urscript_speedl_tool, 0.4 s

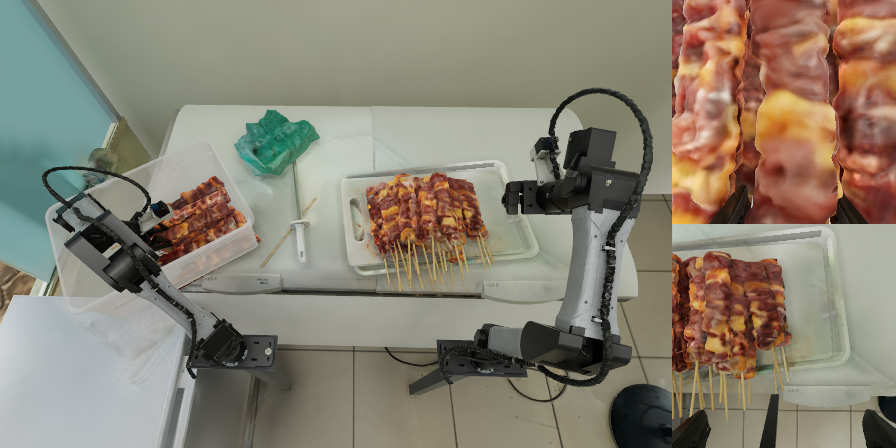R 396 667 412, 2 88 47, 100 -2 0, 93. L -482 909 454, 52 81 29, 50 -1 -86, 49. Camera 973, -1 88 47, 100 2 0

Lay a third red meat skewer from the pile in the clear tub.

speedl(in_tool([0.000, 0.000, 0.000, 0.00, 0.00, 0.00]), a=5) # right
rq_move(0) # right
speedl(in_tool([0.002, 0.000, 0.002, 0.00, 0.00, 0.00]), a=5) # left
rq_move(131) # left
